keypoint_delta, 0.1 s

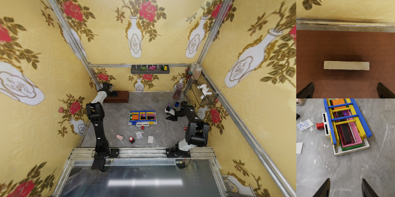R 179 753 418, -72 67 18, 23 0 97, 48. L -423 774 722, -1 80 59, 100 -2 4, 92. Camera 893, 0 76 65, 100 1 0

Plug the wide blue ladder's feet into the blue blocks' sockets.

R500500500501500504499500496 L523482488499496509494511478
